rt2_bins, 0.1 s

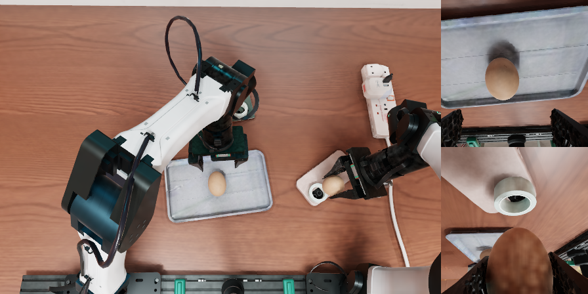R 214 -212 99, -13 54 -83, -97 -24 0, 43. L 259 33 96, -32 -6 -95, 5 -100 4, 69. Camera 64 35 785, 32 -1 -95, 0 -100 1

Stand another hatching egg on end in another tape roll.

0 127 128 128 128 128 128 152 128 128 128 128 128 128 74
